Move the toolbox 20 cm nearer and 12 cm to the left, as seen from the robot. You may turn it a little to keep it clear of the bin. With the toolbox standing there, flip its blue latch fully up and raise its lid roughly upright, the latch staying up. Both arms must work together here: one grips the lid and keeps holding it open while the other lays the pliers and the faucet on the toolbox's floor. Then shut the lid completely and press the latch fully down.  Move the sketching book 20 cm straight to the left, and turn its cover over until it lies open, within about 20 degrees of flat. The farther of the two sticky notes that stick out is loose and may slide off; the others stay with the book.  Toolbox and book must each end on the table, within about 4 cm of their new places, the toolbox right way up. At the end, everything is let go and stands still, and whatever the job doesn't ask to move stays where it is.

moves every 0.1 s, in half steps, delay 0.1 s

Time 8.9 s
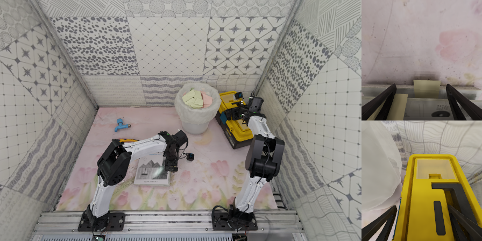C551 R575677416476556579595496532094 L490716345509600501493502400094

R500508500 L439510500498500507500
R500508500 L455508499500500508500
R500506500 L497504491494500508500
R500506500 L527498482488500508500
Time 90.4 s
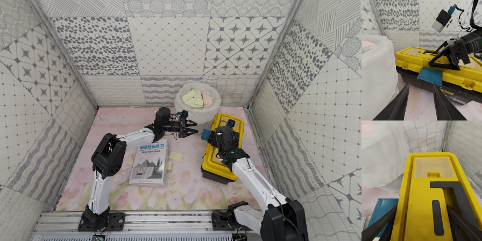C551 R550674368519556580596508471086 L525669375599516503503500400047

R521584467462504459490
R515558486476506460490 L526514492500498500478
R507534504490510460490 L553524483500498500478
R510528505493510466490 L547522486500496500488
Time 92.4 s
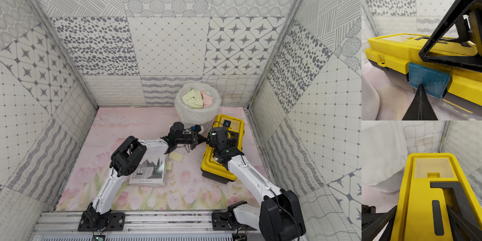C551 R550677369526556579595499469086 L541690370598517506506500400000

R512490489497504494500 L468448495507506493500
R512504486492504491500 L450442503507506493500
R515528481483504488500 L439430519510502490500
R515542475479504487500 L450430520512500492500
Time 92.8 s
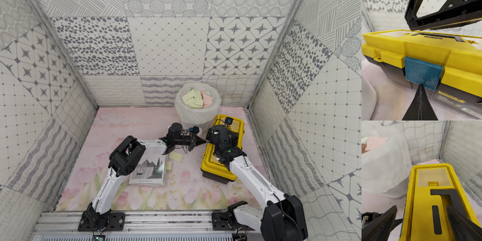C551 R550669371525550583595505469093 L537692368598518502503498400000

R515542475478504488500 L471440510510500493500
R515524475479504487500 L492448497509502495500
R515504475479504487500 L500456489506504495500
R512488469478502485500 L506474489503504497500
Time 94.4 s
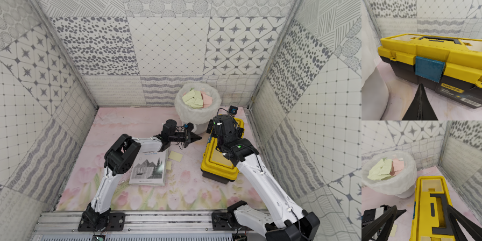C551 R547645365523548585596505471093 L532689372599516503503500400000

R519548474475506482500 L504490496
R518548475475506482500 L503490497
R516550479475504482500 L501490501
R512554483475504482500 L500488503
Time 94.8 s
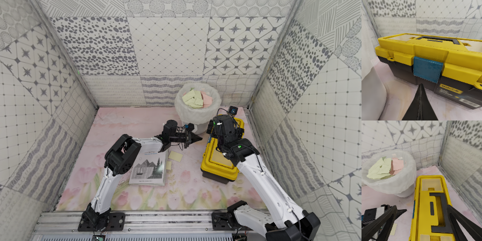C551 R547646364523549584596504471093 L533689371599517502503499400000

R510558488475502482500 L500488503
R509560489475500482500 L500488503
R509560489475500482500 L500488503
R509562489474500484500 L500488503
R510562488472502482500 L500488503
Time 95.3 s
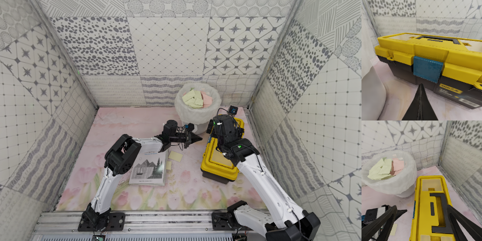C551 R547645365523548585596505471093 L533689371599517502503499400000

R510562488472502482500 L500488503
R512560486474502481500 L500488503
R512558483475502482500 L500488503
R512556483475502482500 L500488503
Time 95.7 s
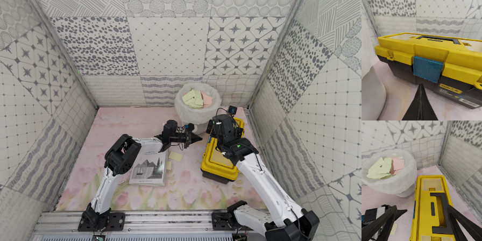C551 R547646365523549584596504472093 L533689371598517502503498400000

R512556483475502482500 L500488503
R512556483475502482500 L500486503
R512556483475502482500 L500488503
R512556483475502482500 L500488503
R512554483475502482500 L500488503
R513546482479502484500 L500486503
R512536483483500488500 L500486503
R510528485488500490500 L500486503
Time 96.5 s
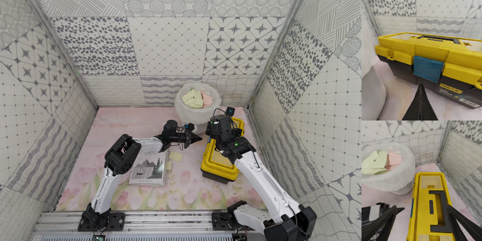C551 R547650365525553581596499471093 L533690371598517503503498400000

R509526486489500491500 L500488503
R510524488489502491500 L501488501
R510524488490502493500 L501490501
R510522488490502493500 L501490501
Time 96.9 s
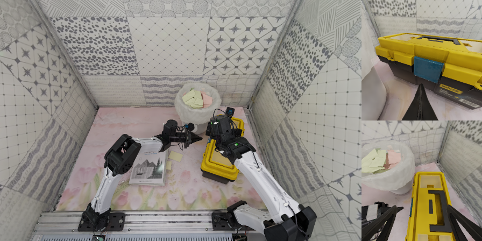C551 R547650365525553581596498471093 L533689371598517503503498400000

R509522486490502493500 L500492500
R509522486490502493500 L500492500
R509522486490502493500 L500492500
R510522488490502493500 L500494500
R510524488490500493500 L500494500
R509520489492500494500 L500494500
R507516490492500494500 L500494500
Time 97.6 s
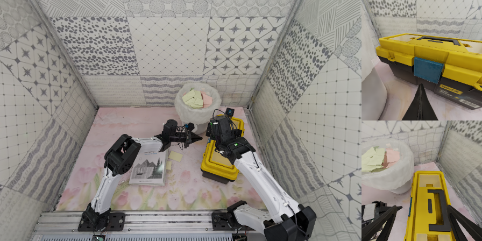C551 R547651364526554580596497471093 L533689371599517503503499400000

R506512492493500496500 L500494500
R506512492493500496500 L500494500
R506510492494500497500 L500494500
R506510492494500497500
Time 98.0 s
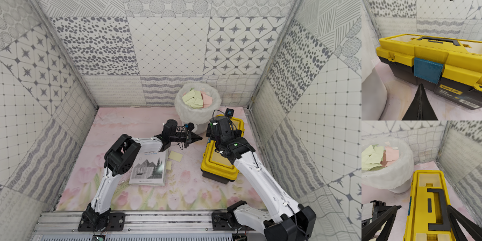C551 R548652364526554580596496471093 L533688371599517503503499400000

R506510492494500497500
R506510492494500497500
R506510492494500497500
R504508493
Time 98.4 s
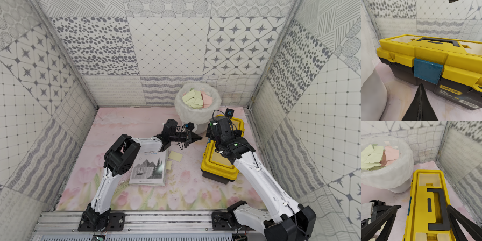C551 R548652364526555579596496471093 L533688371599517503503499400000

R504506496
R503504497
R503502497
R501502499
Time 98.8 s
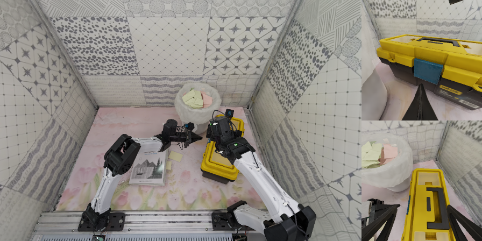C551 R548653363527556579596495471093 L533688371599517503503499400000

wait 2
L475494499501492513518
L451486497502482526518
L427494489502480542536
L416512486500480555524
L413536486498482565536
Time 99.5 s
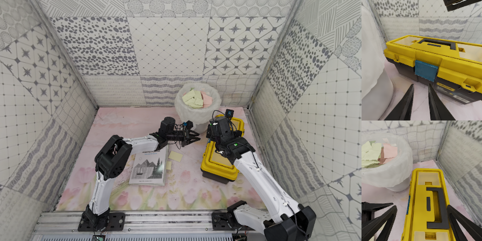C551 R548653363527556578596494471093 L528681370596525510509502400034

L408562485494484575524
L400580479488490583535
L396576474486494587524
L392588467482504591519
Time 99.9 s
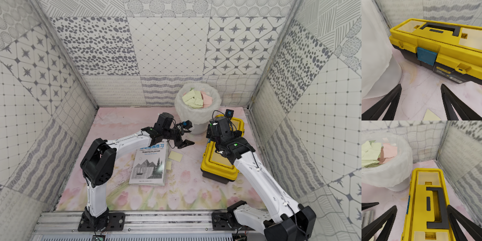C551 R548653363527556578596494471093 L517682368583553517515507401081

L388608457477510596508
L391604452475516593500
L393606447472520590500
L398598447471522583500
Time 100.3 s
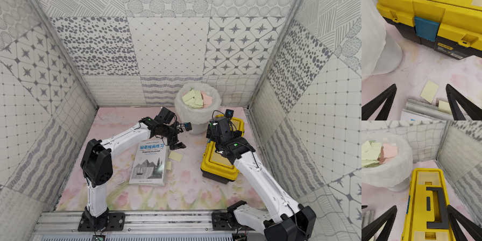C551 R548653363527556578596494472093 L505686366559580514510510401094

L407584448471524574500
L419568452474522563500
L431560456476522556500
L446556460478516540500
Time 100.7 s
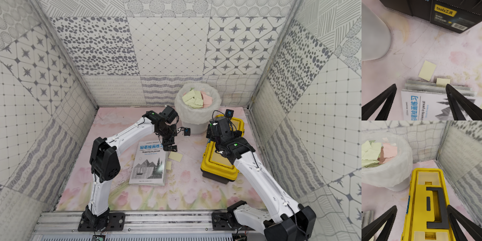C551 R548653363527556578596494472093 L494691363534594505500506400094

L461552468481512529500
L473548471481508521500
L481546477484506515500
L486538485488502511500
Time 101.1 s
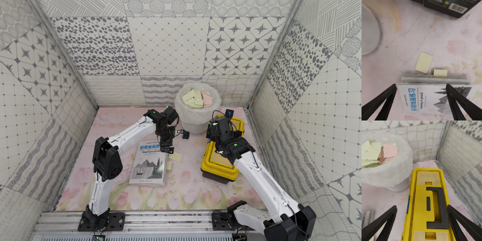C551 R548653363527556578596494472093 L490692360525597501495503400094

L489534494490500507500
L489534494490500507500
L490534493490500507500
L489534491490502507500
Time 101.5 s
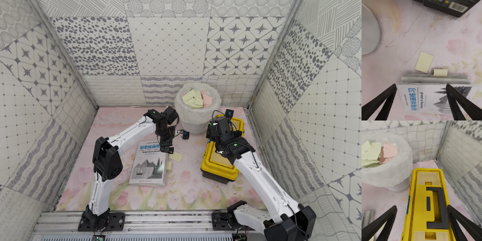C551 R548653363527556578596494472093 L489692360525597502495503400094

L489534491488502508500
L488534490488500508500
L488534490488500508500
L488534490488500508500
L488534490488502508500
L488534490488502508500
L489534488488502508500
L489534488488502508500
L489534488488502508500
L490530490490502507500
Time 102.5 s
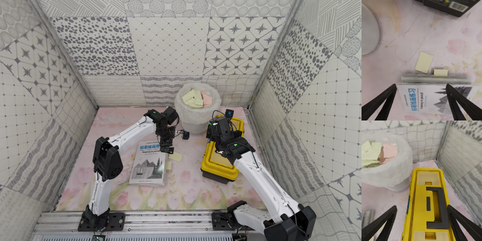C551 R548653363527556578596494472093 L489693360524597501495502400094

L495520491493500504500
L496510493
L497506494
L497504494
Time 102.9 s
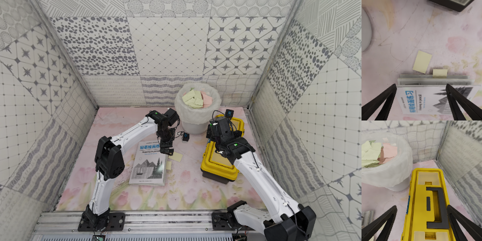C551 R548653363527556578596494472093 L489696359522598498494499400094

L499502496
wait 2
L505530490498498504500
L512558481498498510500
L513572479500498514500
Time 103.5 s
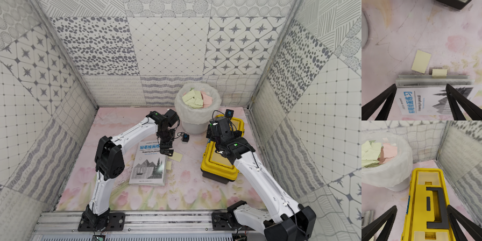C551 R548653363527556578596494472093 L488698358520598497494498400094

L520580478502498517500
L520584481505496517500
L513560490505496511500
L494550503505496511500
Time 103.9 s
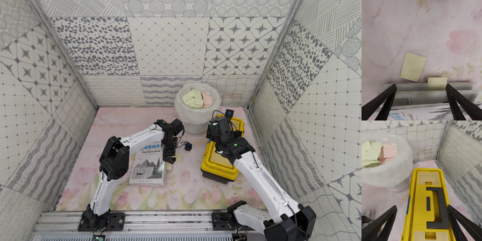C551 R548653363527556578596494472093 L490710353511599494493495400094

L478542515505496509500
L464514517510496505500
L457486516511498500500
L449472518513498499500
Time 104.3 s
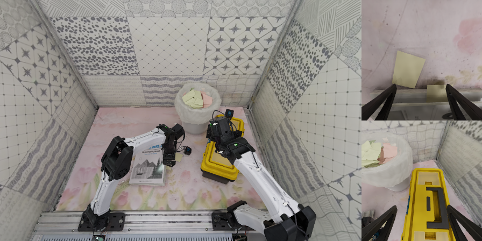C551 R548653363527556578596494472093 L487717352507600495494495400094

L447456520514498498500
L429464515510498502500
L413478510508498506500
L402486504504500507500
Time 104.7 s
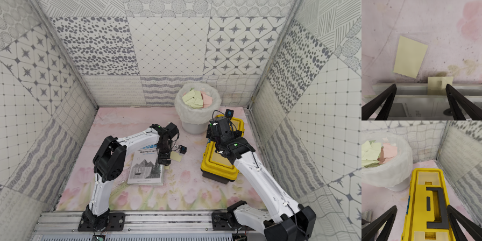C551 R548653363527556578596494472093 L480715353509600498495499400094

L397488501504500507500
L408488502503502506500
L419488499504502504500
L446486501504502504500
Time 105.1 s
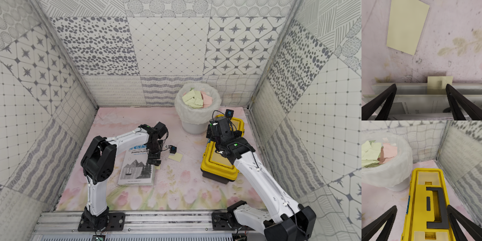C551 R548653363527556578596494472093 L467715353508600498496498400094

L467486500504502504500
L510490499500500508500
L538496494497498514500
L543492496498482524500
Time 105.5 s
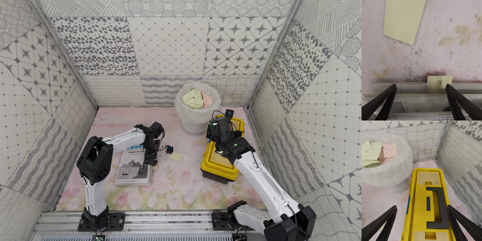C551 R548653363527556578596494472093 L464714354507600498496498400094

L543494490499468528500
L522488488502456534492
L506484492507448537492
L499482493512446539491
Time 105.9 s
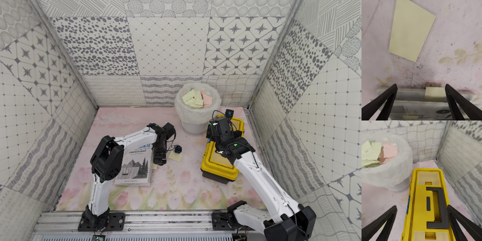C551 R548653363527556578596494472093 L473714353496600499506499400089

L496482490514444539495
L495480489520446539493
L493478487523446539495
L490480490520454533500
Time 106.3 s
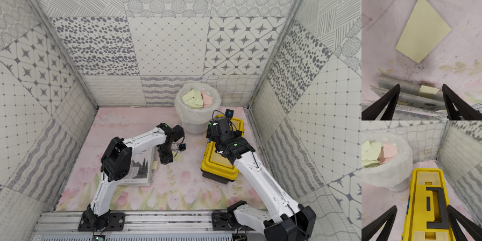C551 R548653363527556578596494472093 L476712352480598502529508405079

L487482493518462530500
L479478492522462529495
L475472491527460532495
L466474485533460535493
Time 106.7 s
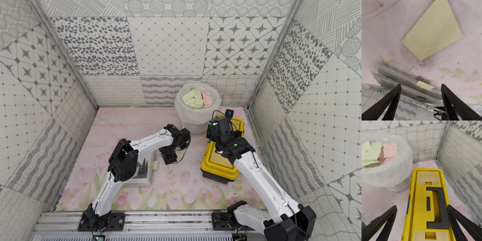C551 R548653363527556578596494472093 L477711352467594506544521413075

L461476482537460536495
L454476486543460534494
L452472490547462533500
L452466493552464528500
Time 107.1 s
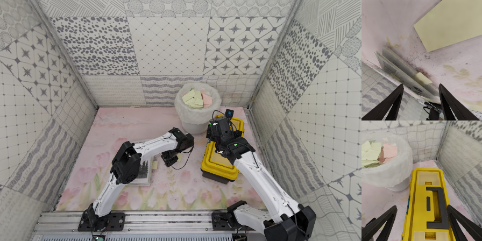C551 R548653363527556578596494472093 L474709349454588513555540427067

L456454497557468523500
L463454502549474517500
L472450505544480511500
L476444509548482507500
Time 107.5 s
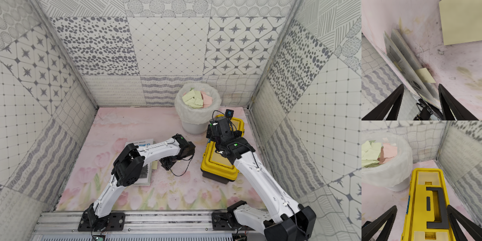C551 R548653363527556578596494472093 L469708348442578522559559444066

L473446506554482504500
L474450502556482504500
L479456501557484502500
L484460504557486499500
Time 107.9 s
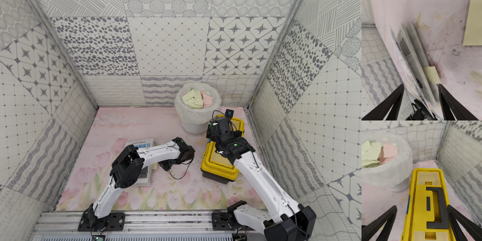C551 R548653363527556578596494472093 L466706348437571531560570462066

L486464502552488497500
L489464502551490496500
L490464501547492494500
L492464500543494496500
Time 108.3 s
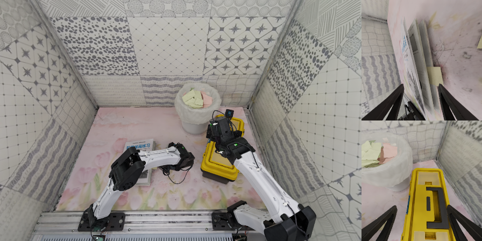C551 R548653363527556578596494472093 L464706347434564539561576479066

L493464498540494496500
L494464503531496495500
L497464506524500496500
L497464508517502498500
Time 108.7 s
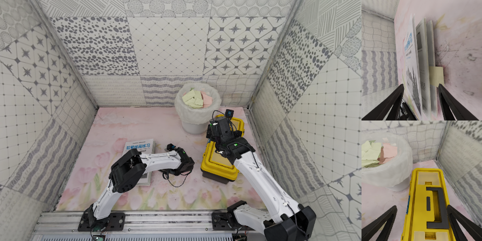C551 R548653363527556578596494472093 L463706345433560544563577491066

L497464508516502499500
L498470507510502499500
L501478507507502499500
L501484507504502499500
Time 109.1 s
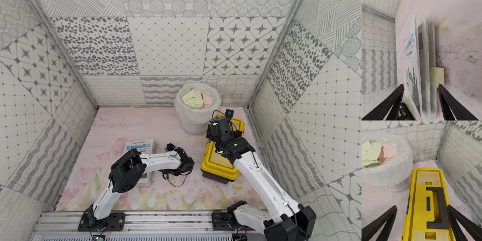C551 R548653363527556578596494472093 L463706346433559545564577493066

L501484507
L500482506
L500480506
L498480504
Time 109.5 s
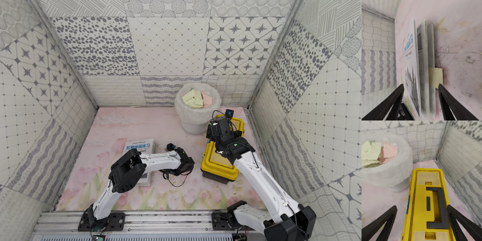C551 R548653363527556578596494472093 L463706346434560545564576493066

L498480504
L498480504
L498480504
L498480504
L498480504
L498480504
L498482504
L498484504
L498490504
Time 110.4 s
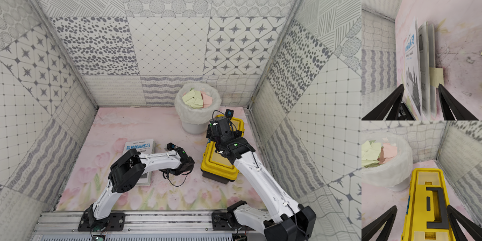C551 R548653363527556578596494472093 L463705346434560546564576493066

L497494503
L497496503
L497496503
L499496501
L499496501
L499496501
L497496503
L497496503
L499496501
L499496501
L499496501
L481498509503496500500
L467498517503494497500
L456500517501494499500
L450506520503494500500
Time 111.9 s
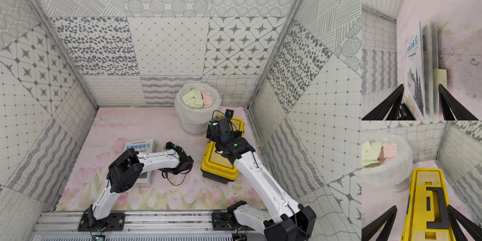C551 R548653363527556578596494472093 L461703347434559546564576495066

L454510516
L457512510
L462498506
L467484506
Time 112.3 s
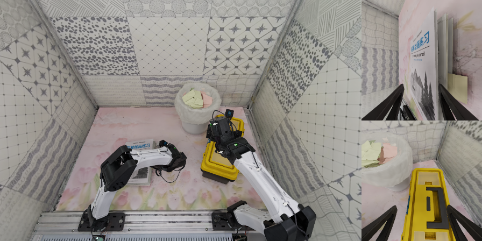C551 R548653363527556578596494472093 L453703348432559544564577497066

L463468505500502500500
L456458500498502504500
L446450501498502507500
L439446500497502508500
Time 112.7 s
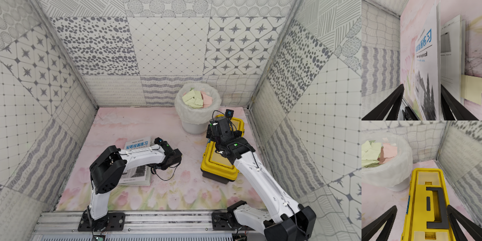C551 R548653363527556578596494472093 L448697349434560545566575498066

L421436500497502508500
L405428501497502508500
L394426504500502506500
L392430508501504504500
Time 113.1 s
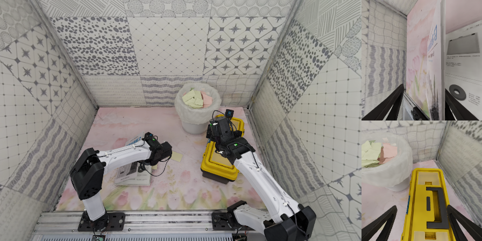C551 R548653363527556578596494472093 L438687349434560545567574499066

L402450510500504506500
L413468513498506507500
L425482516498508507500
L425496516497508506500
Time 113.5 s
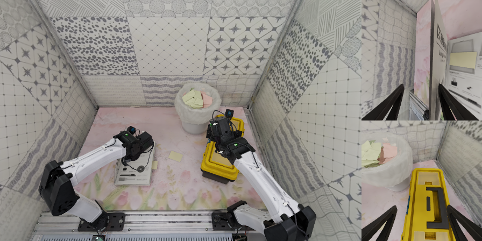C551 R548653363527556578596494472093 L419675349433560544568574502066

L423504520499506501500
L430510522499506499500
L434518526499508499500
L438526531500510497500
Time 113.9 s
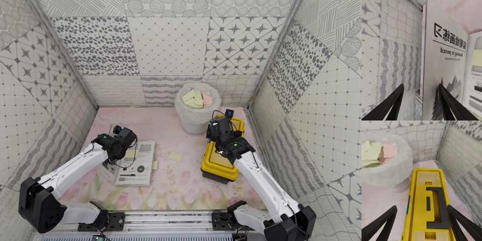C551 R548653363527556578596494472093 L403673348431560542566575502066

L438530534502510496500
L439538538504510496500
L444544542507512496500
L446546545507512496500
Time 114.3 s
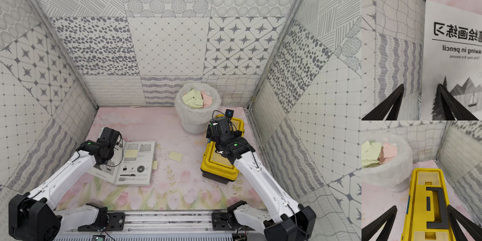C551 R548653363527556578596494472093 L389677347430560539565576501066

L456554547507512496500
L463560548507512496500
L466570549504512496500
L476560547504512496500
